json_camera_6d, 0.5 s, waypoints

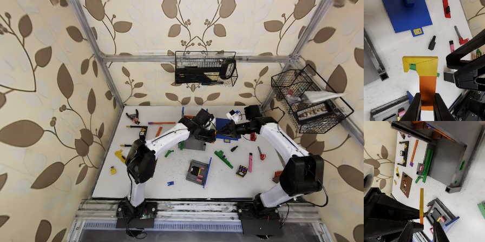R 214 64 819, -78 22 59, 62 38 68, 23. L 168 99 824, 62 36 69, 73 4 -68, 17. Camera 889, -1 -63 -78
{"right": {"position": [0.214, 0.064, 0.819], "rotation": [0.073, -0.900, 0.429, 0.624, 0.377, 0.685], "gripper": 0.023}, "left": {"position": [0.168, 0.099, 0.824], "rotation": [0.276, -0.932, 0.236, 0.731, 0.045, -0.681], "gripper": 0.017}}

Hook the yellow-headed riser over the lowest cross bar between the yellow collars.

{"right": {"position": [0.193, 0.065, 0.836], "rotation": [0.076, -0.907, 0.414, 0.620, 0.368, 0.693], "gripper": 0.023}, "left": {"position": [0.168, 0.099, 0.824], "rotation": [0.276, -0.932, 0.237, 0.732, 0.044, -0.680], "gripper": 0.000}}
